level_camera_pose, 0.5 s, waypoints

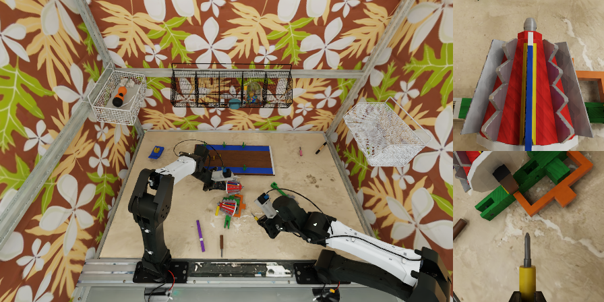R 141 769 269, -55 78 31, 71 23 67, 10. L -5 796 434, 71 69 -11, -14 -1 -99, 13. Camera 874, 1 78 63, 100 -1 0
R535692317445578531571523567010 L499699359571569489486499401013

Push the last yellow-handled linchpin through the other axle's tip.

R528688325440564547580548536000 L499701357570571489484500401000
